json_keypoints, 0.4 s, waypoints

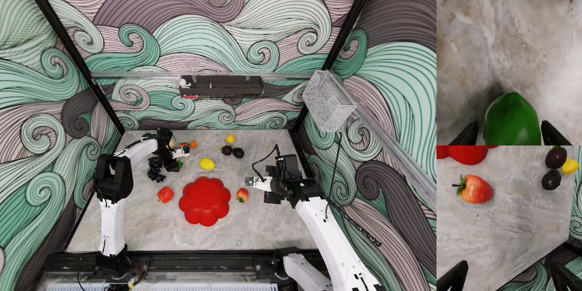R 268 -264 176, 52 11 -85, 85 -12 51, 94. L 455 171 26, 10 -23 -97, -91 -41 1, 69. Camera -57 -62 799, 65 0 -76, 0 -100 0
{"right": {"points": [206.0, -276.6, 278.1, 219.9, -257.0, 147.6, 316.7, -270.8, 205.2]}, "left": {"points": [443.7, 198.9, 142.3, 414.7, 152.5, 26.5, 496.1, 189.3, 25.8]}}

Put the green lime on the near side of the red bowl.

{"right": {"points": [205.9, -276.6, 278.0, 219.7, -257.0, 147.4, 316.8, -270.8, 205.1]}, "left": {"points": [440.5, 198.3, 139.3, 410.9, 152.3, 23.3, 493.2, 189.6, 22.8]}}
